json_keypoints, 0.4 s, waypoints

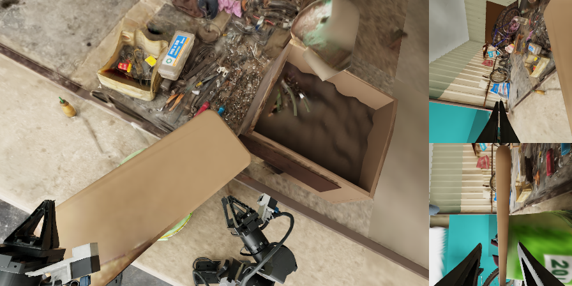R 212 -163 271, 81 58 0, 0 0 -100, 56. L 172 206 435, 99 -15 0, -3 -22 -98, 0. Camera 144 20 908, 33 -21 -92, 1 -98 22
{"right": {"points": [114.6, -233.1, 271.3, 212.2, -163.0, 308.7, 211.9, -163.0, 233.0]}, "left": {"points": [53.7, 223.9, 434.4, 172.0, 203.9, 424.9, 172.6, 208.2, 444.4]}}

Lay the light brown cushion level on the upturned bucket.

{"right": {"points": [109.8, -230.0, 272.5, 201.7, -153.0, 311.1, 202.2, -153.2, 234.7]}}
